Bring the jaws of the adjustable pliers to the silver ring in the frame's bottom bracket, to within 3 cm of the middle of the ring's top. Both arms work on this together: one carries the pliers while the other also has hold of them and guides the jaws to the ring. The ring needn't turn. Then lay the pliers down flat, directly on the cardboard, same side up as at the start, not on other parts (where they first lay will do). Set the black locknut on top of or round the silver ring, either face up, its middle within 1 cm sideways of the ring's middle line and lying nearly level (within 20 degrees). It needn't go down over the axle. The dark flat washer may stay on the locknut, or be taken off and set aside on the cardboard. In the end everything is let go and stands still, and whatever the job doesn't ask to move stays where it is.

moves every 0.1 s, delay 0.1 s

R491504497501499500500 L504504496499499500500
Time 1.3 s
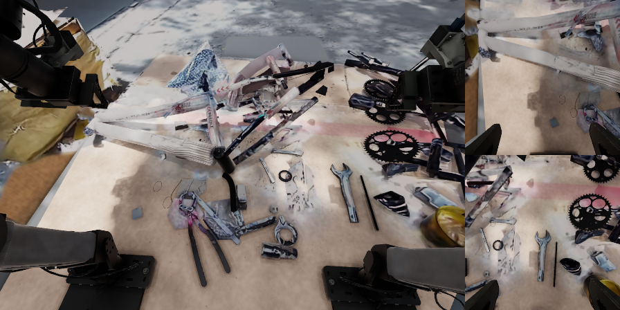C551 R590569335502587549600501494092 L416570343503588547600500494093

R482508494502497500500 L508508493
R464515488505495500500 L517516484498496500500
R450517483507494500500 L523520478498494500500
R441522477507494501494 L528524472498491500492
R441525477508496502494 L529529470497488500492
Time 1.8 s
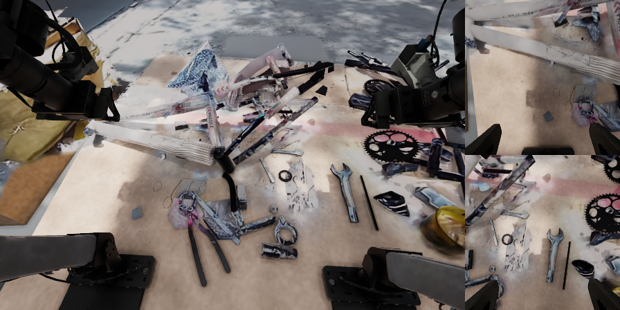C551 R570579329493584554599502510088 L426579335503591541600499493087

R442528476507498502490 L530532469496485500488
R444529477507500502492 L529533470497483500492
R446529477508501502489 L528533471498482499488
R449528476509502502493 L527532471498481499492
R451527475509503503490 L528532471498480499488
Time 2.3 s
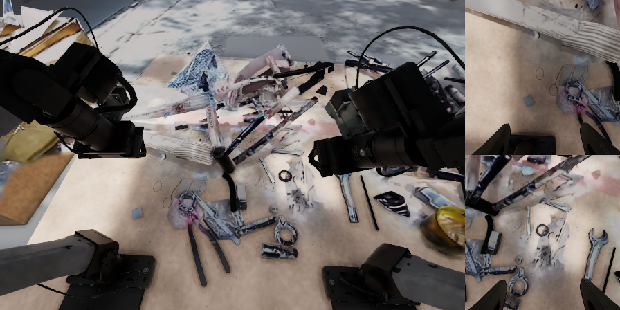C551 R541593315482580557596501529071 L442594320499595532600501501068

R452525475510504504493 L529533472498480499492
R452525473511504504490 L530533472499479499488
R451525471511503504493 L531534473498479499492
R452526469511502505490 L532535473498480499488
R452526467511501505492 L532536472498480498492
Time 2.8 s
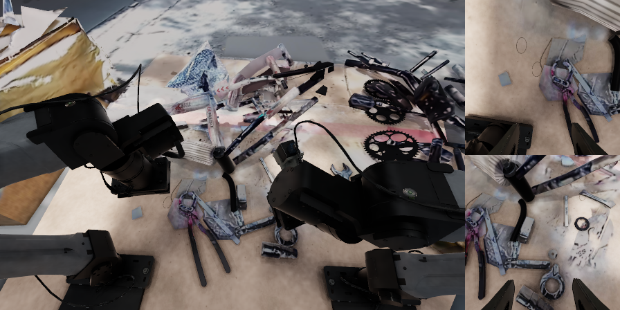C551 R519606301476575561593498538057 L455606308495596526599502512051

R453524465511499506489 L529534474498481499488
R452525464511498506493 L526533475497482499492
R456524467511498506490 L520531480498485499488
R460522470510498505493 L515530483497488499491
R468520478508499506500 L508531488498491499500
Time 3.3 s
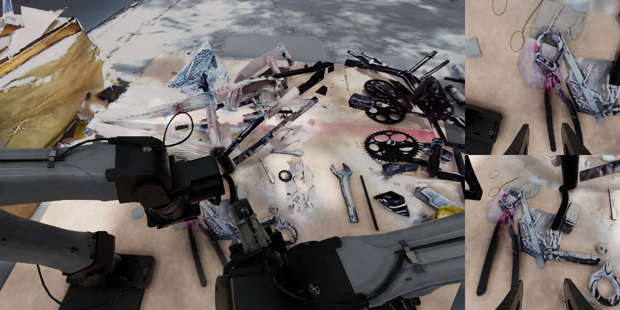C551 R500621284469568566588495546040 L467619299492597522596502527031

R472518484506499507500 L505532491498494500500
R480519492505501506500 L500531493498497501500
R490524497504501504500 L499530495
R497522500504501502500 L497523496
R501518501503501501500 L497518496
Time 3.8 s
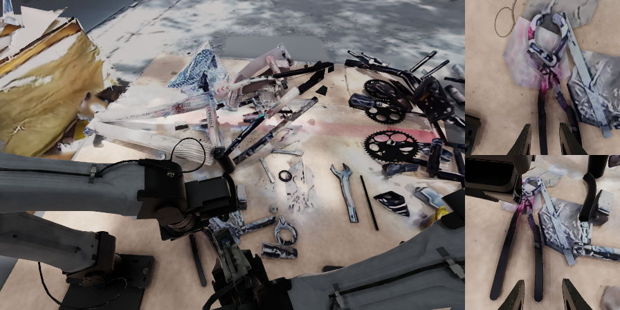C551 R493633280465565568588498547040 L468631297492597521595501531031

R500509500503501501500 L498511496
R500502500503501501500 L499507496
R499499500503500502500 L499505497
R499498500503500502500 L500504497
R499498500503500501500 L500504497
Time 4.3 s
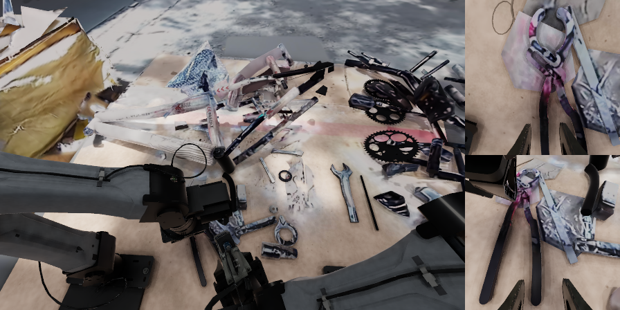C551 R493636280465565568588498547040 L468633297491597521595502531031

R499497500503500501500 L499504497
R499498501 L499504497
R499498501 L499502498
hold
hold
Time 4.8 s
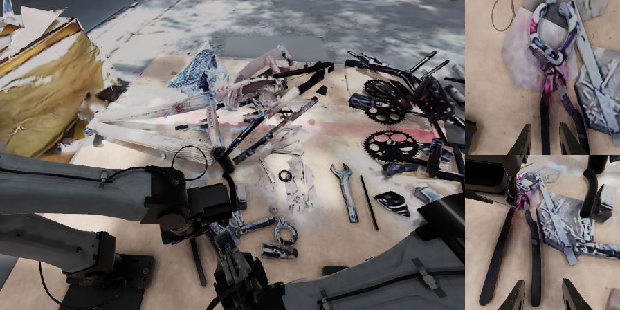C551 R493635280465563570588497547040 L468634296491598520595502531031

hold
hold
R499505498 L500505499
R498509497 L501510498
R499514497 L500514498
R500515497 L499516497
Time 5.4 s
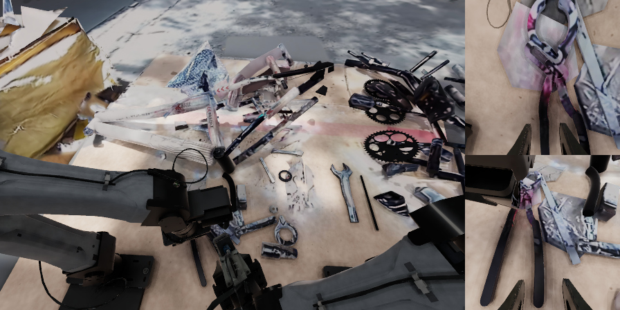C551 R492638279464562570588498547040 L468637296492598520595502531031

R501516498 L499515497
R501515498 L499514497500499500500
R501513498 L499513498
R501512498 L499512498
R502510499 L499510499
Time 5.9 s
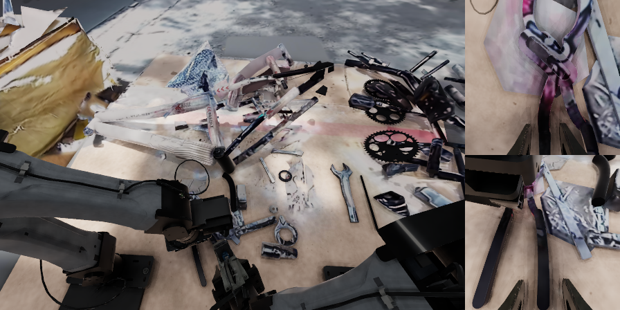C551 R491643278464562570588498547040 L468643295492598520595501532031

R502509500 L499508499
R502506501 L499505500
R502504501 L499502500
R503502501 L499502500
R503502500 L499502500
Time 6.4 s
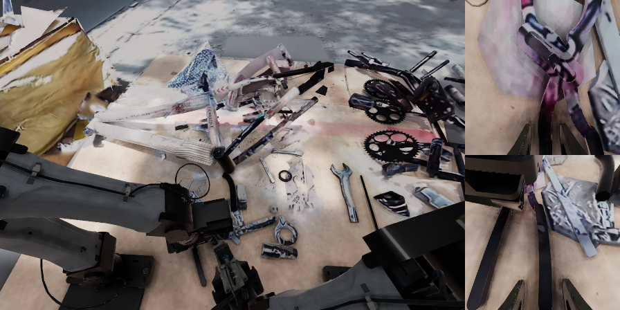C551 R491645278464562570588498547040 L468644295492598520595501532031

R503502500 L499502500
R502502500 L499502500
R502502501 L499502500
R502502501 L499502500
R502502500 L499502500
R502502500 L499502500
R502502500 L499502500
R502502500 L499502500
R501502500 L499502500
R501502500 L499502500
R501502500 L499502500
R501502500 L499502500
R501502500 L499502500
R501502500499499499461 L499502500500500501470
R501502500499499499461 L499502500500500501470
R501502500499499499487 L499502499500500501488
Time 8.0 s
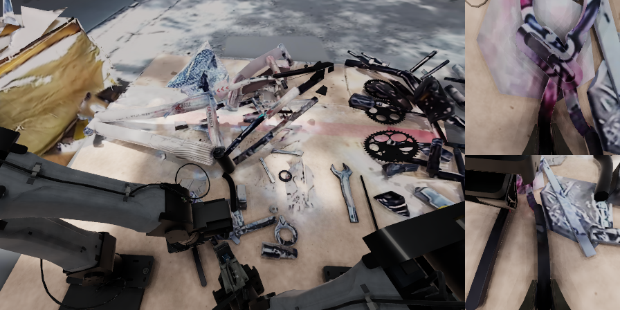C551 R492645278464562570588498547013 L469644295492598521595501532013

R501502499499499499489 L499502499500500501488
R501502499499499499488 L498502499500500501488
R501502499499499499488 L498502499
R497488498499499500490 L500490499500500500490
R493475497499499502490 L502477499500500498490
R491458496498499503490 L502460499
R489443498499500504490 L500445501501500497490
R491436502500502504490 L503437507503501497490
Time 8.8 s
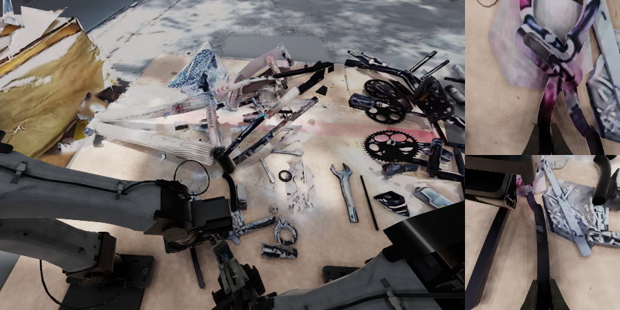C551 R492635277465564568588496548006 L467634293491598518595503532007

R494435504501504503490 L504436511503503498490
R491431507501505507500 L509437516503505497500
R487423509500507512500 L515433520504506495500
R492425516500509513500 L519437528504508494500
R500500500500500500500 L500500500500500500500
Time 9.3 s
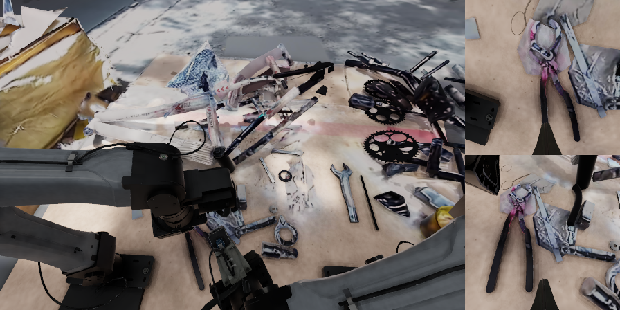C551 R495617280473566571589488545000 L470614296491598518596504528000

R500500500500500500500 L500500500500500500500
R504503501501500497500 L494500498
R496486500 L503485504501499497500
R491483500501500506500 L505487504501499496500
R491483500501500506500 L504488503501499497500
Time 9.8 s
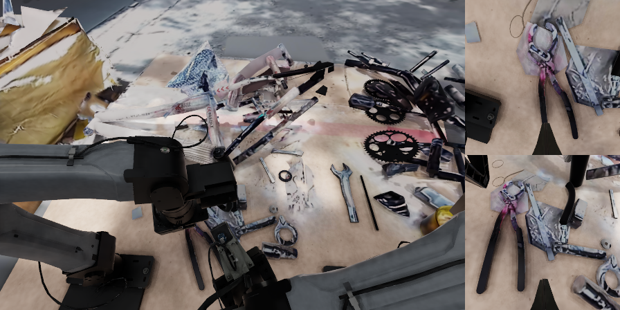C551 R497621280477567570588484544000 L469617296488598517596507528000

R491483500501500506500 L504488503501499497500
R485488498501498510500 L500494499503496495500
R479493495501496515500 L496504495505493493500
R479503494502495516500 L493518494505493494500
R488515496504494512500 L492528495504494496500
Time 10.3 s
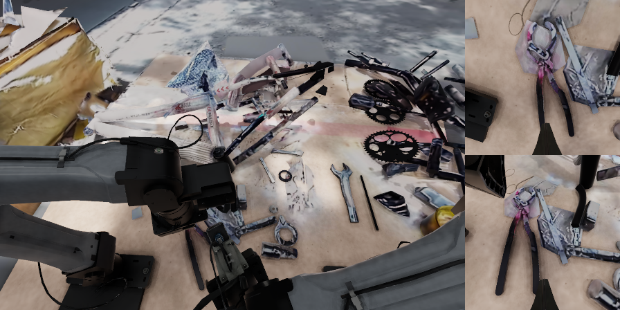C551 R490621278465565568588499547000 L469618294493598518595501532000

R495522499505496506539 L492533499503496499530
R500526501505497501539 L493533501503497500530
R502524502505499498522 L494526502503499501519
R504521502505499497500 L494520502503500502500
R503511502504500499500 L494512502503500503500
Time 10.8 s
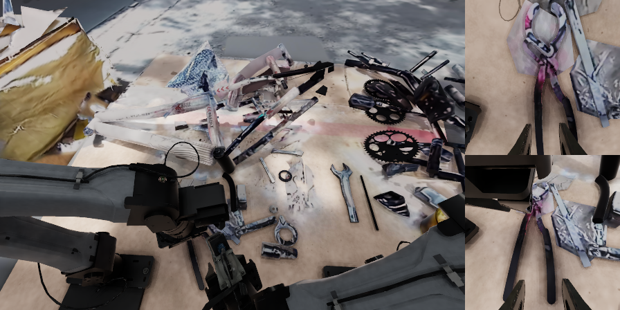C551 R488631277459562567587504550039 L469630293495598519593498536030

R502505502504500499500 L494507502503500503500
R502501502504500500500 L495504503503500502500
R501501502504500500500 L495504503
R501501502504500500500 L495504503
R502501502504500500500 L495504503
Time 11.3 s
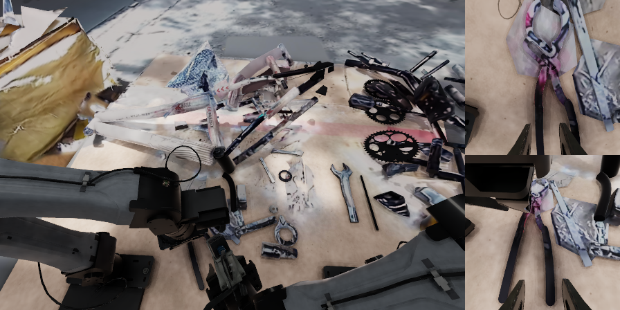C551 R488632277459561567586503550039 L468631293494598520593499536030

R502501501 L496502502
L498501502
hold
hold
hold
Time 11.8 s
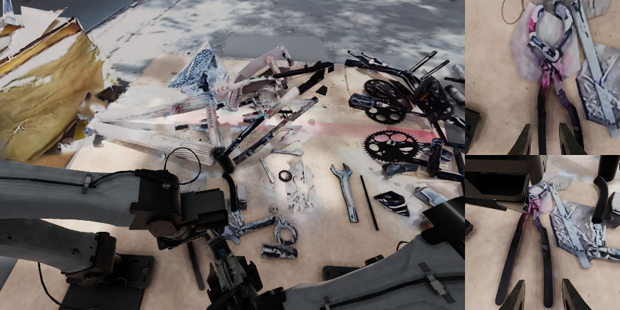C551 R489632278459559569586501550039 L467631294493597522593499536030

hold
R501507499499500499500 L500506499
R502512499499500498500 L500512499499501500500
R504518499499501497500 L498517498498502502500
R504520498498501497500 L497520497498502503500
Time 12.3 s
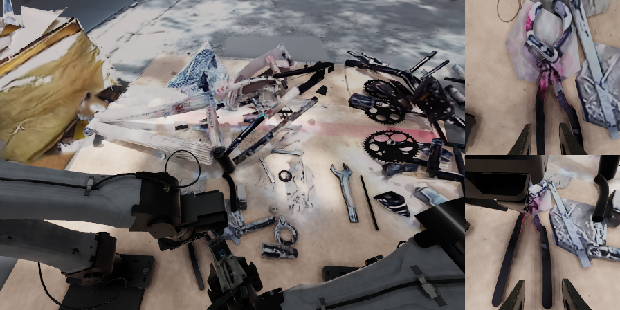C551 R489635278460560569586499550039 L468634294494597522593498535030

R503520497497501498500 L497520497498502503500
R503519497497501499500 L497519496498503503500
R503517497496501499500 L498516496498503503500
R503516497496502499500 L498515496498503502500
R501514496496501500500 L499513497498503502500
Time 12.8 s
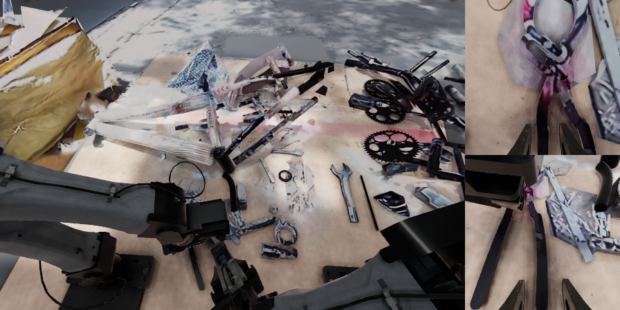C551 R491642278463561570587495550039 L467642293492597522594500535030

R500514496496501501500 L498512497498502502500
R500510496496501501500 L499508497498502501500
R501507497496501500500 L499504497498502501500
R500504497496501501500 L499502497498502501500
R500503497496501501500 L500502497498502501500
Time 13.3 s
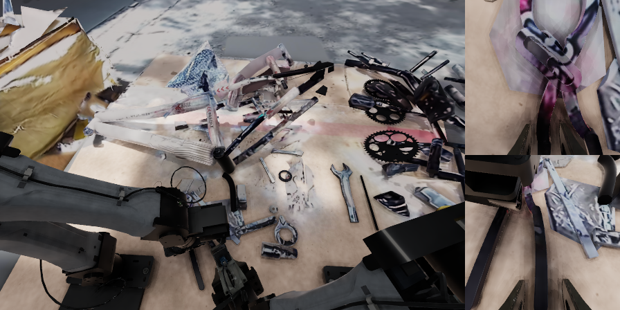C551 R491644278463561570587495549039 L467644293492597522594501534030

R500503497497501501500 L500502497498502501500
R500503497497501501500 L500502497498502501500
R500503497 L499502497
R500502498 L500501498
R500502498 L500501498
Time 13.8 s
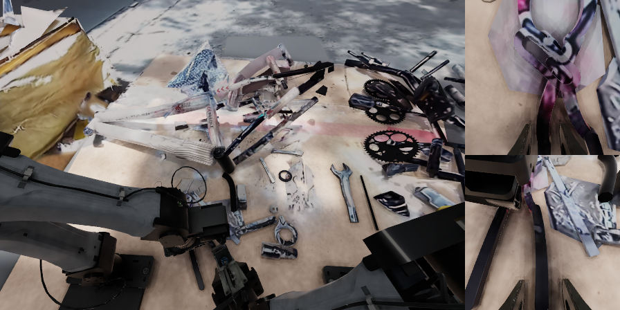C551 R491645277463562570588498548039 L467644293492597522594501533030

R500502498 L500501498
R500502498 L500501498
R500502499 L500501498
R499502499 L500501498
R500502499 L499501498
R500502499 L499501498
R500502499 L500501498
L500501498
R500501499499499499462 L499501498499499500470
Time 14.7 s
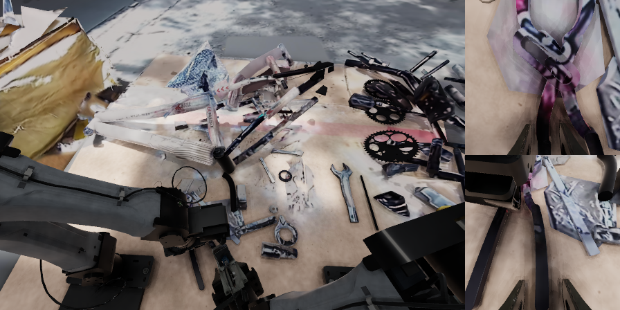C551 R491645277463562569588498548039 L467644293492597522595501532030

R499501499499499499462 L499501499499499500470
R501501501500499499486 L500501499499499500489
R500501501500500499489 L499502498499500501488
R501501501499500499488 L499501499499500501488
R500501501499500500488
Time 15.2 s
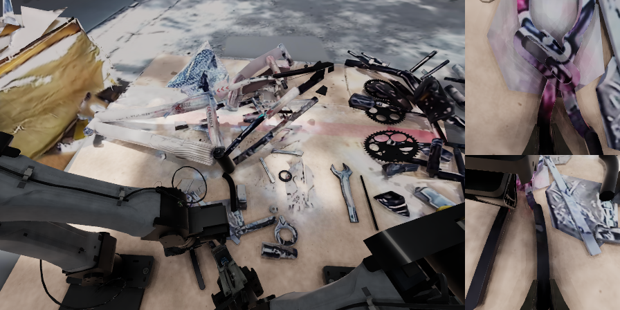C551 R491645277463562569587498549013 L467644293492597521595501532013

L499501499
L499501499
hold
hold
hold
L499501499
L499501499
L499501499
L499501499
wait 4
R497488498 L501489499499500499490
R493476497499500502490 L502478499499500498490
R490462496498500503490 L503464499500500497490
R492451499500500504490 L503453501501500496490
R496446503503501503490 L506447506503501495490
R498445506504502502490 L507445509504501495490
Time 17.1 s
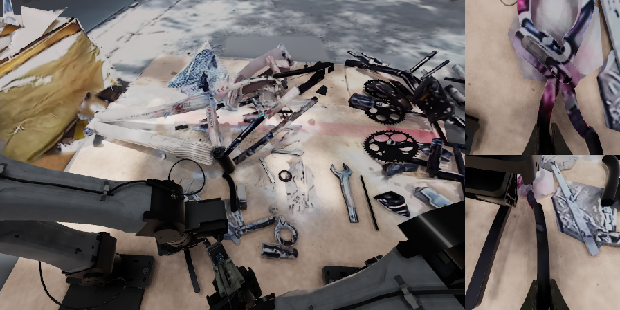C551 R489635275462566565587501550013 L465635291489598516594505532013

R500443510505504501490 L509442514505503495490
R502441513506505501490 L510440517505505496490
R504440517506506501490 L513439522504506496490
R506440521506506501490 L514439525505507496490
R510447527507509501490 L520446533505510496490
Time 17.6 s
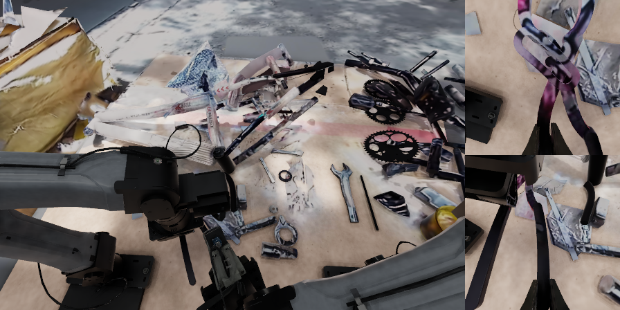C551 R490615277467567566590501545013 L467615294489598516596506528013

R513454531507511501490 L524452538505512496490
R515467537507513501490 L528465545505515496490
R517476541507513501490 L530473548504517496490
R518482542507513500490 L529480548504518496490
R520485541507512499490 L530483547504518496490
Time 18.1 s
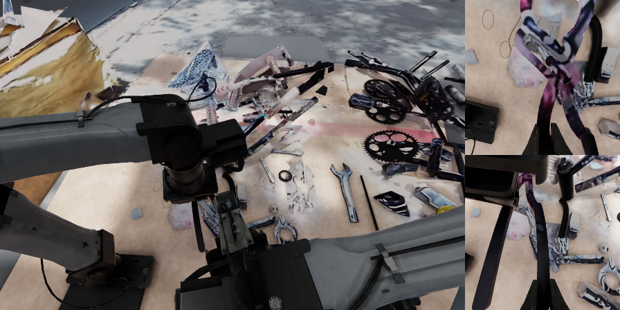C551 R496607289479567571596500529013 L477607310492598517599506516013

R517494532507509499490 L524492535504515496490
R515502525508505499490 L519500526504512496490
R511505516508502499490 L511502516504508497490
R508504512508501499490 L506501510504506497490
R505497509508500499490 L503495506504505496490
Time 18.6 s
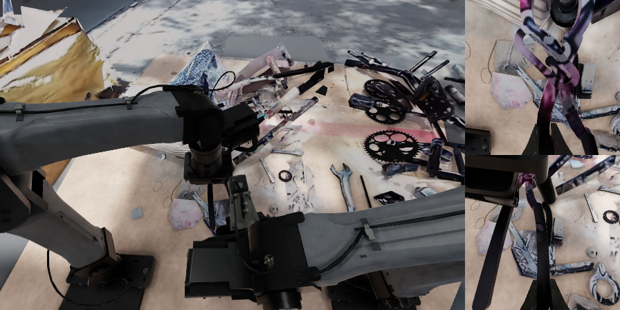C551 R500612296485568572598500520013 L483612319494598518600505505013

R504493508508499498490 L502490505504504496490
R504490508507500498490 L502489505503504496490
R503490508507500498490 L502488505503504496490
R503490508507500499490 L502488504503503496490
R503489508507499499490 L502487504504503496490
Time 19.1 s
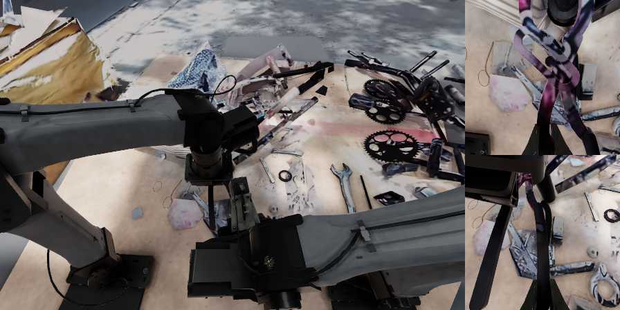C551 R500613296485567572598500520013 L483613319494598518600505504013

R503489507507499499490 L502488504503502496490
R502490506507499499490 L501488503503502497490
R501491505506500499490 L501490502502501497490
R501493505505500500490 L502493501
R501495503503501500490 L502496500
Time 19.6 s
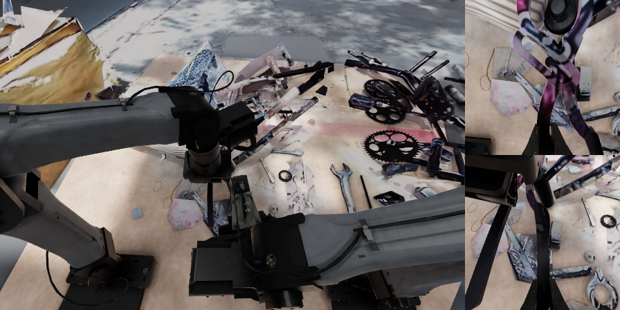C551 R501611297486564575598498521013 L483611320496598522600503501013

R501496502 L502497499
R500497502 L502498499
R500497502 L502498499
R500497502 L502498499
R500497501 L502498499
R499497501 L502499499
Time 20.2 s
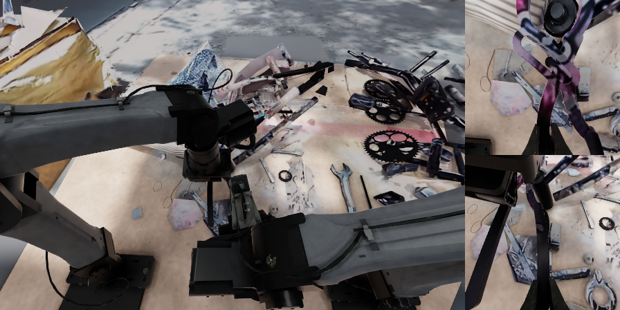C551 R501611298486563576598497521013 L483610321497597522600503501013

R499498501 L501500498
R498498500 L501500498
R498498500 L500501498
R498499500
R498499500 L500501498
R498499500 L500501498
L501501498
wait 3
